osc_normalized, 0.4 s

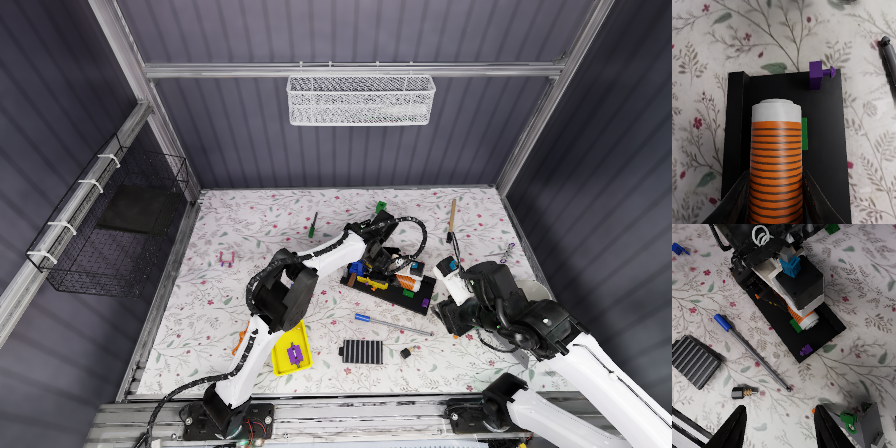R 193 -190 187, 53 29 -80, 48 -87 0, 52. L 338 -128 57, -8 -60 -80, -88 42 -22, 37. Camera -123 62 872, 63 -1 -78, -2 -100 0

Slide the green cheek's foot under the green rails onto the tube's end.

[0.000, 0.000, 0.000, 0.000, 0.000, 0.000, -0.10, -0.005, 0.012, -0.012, 0.000, 0.000, 0.000, 1.00]
